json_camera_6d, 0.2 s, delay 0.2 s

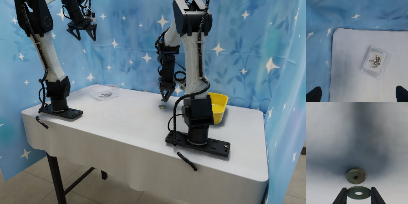R 57 -18 920, -8 93 35, 11 36 -93, 31. L -342 -328 999, 17 68 72, 92 15 -35, 94. Camera 370, 0 -93 -37
{"right": {"position": [0.057, -0.018, 0.920], "rotation": [0.992, 0.033, 0.125, 0.105, 0.355, -0.929], "gripper": 0.031}, "left": {"position": [-0.342, -0.328, 0.999], "rotation": [0.346, -0.721, 0.601, 0.923, 0.147, -0.355], "gripper": 0.094}}

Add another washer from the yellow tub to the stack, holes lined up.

{"right": {"position": [0.047, 0.001, 0.924], "rotation": [0.992, 0.062, 0.108, 0.081, 0.339, -0.937], "gripper": 0.026}, "left": {"position": [-0.342, -0.328, 0.998], "rotation": [0.346, -0.721, 0.601, 0.923, 0.147, -0.355], "gripper": 0.094}}
